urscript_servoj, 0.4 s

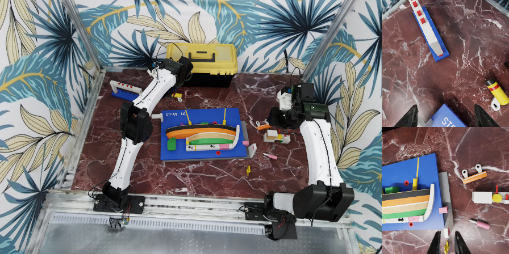R joints -3 73 76 -65 -13 5, 300 -279 225, 44 21 -88, -2 -97 -25, 15. L joints -26 136 138 -86 -36 -72, 474 184 151, 32 50 -80, 75 -66 -11, 63. Camera -179 10 979, 50 2 -87, 5 -100 1
servoj([-0.0532, 1.2791, 1.3235, -1.1377, -0.2292, 0.0805]) # right
rq_move(213) # right
servoj([-0.4598, 2.3823, 2.4136, -1.5077, -0.6335, -1.2556]) # left
rq_move(83) # left

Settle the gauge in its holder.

rq_move(217) # right
servoj([-0.3361, 2.6693, 2.6786, -1.6239, -1.0211, -1.6086]) # left
rq_move(79) # left
